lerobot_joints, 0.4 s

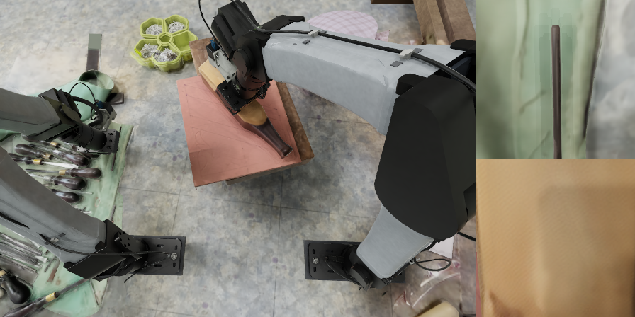R joints 35 116 86 -42 -2 -6, 369 27 70, 24 21 -95, 66 -75 -1, 53. L joints 32 124 54 -15 4 33, 292 408 -94, 13 -1 -99, -1 -100 0, 5. Camera 65 10 554, 29 2 -96, 3 -100 -1
{"right_j1.pos": 35.5, "right_j2.pos": 116.1, "right_j3.pos": 86.2, "right_j4.pos": -41.5, "right_j5.pos": -2.0, "right_j6.pos": -5.7, "right_grip.pos": 58, "left_j1.pos": 32.0, "left_j2.pos": 123.5, "left_j3.pos": 54.5, "left_j4.pos": -14.7, "left_j5.pos": 4.3, "left_j6.pos": 32.7, "left_grip.pos": 5}

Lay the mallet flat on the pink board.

{"right_j1.pos": 35.5, "right_j2.pos": 117.0, "right_j3.pos": 84.5, "right_j4.pos": -39.0, "right_j5.pos": -1.8, "right_j6.pos": -5.7, "right_grip.pos": 13, "left_j1.pos": 34.0, "left_j2.pos": 128.0, "left_j3.pos": 56.3, "left_j4.pos": -12.3, "left_j5.pos": 4.9, "left_j6.pos": 34.6, "left_grip.pos": 0}
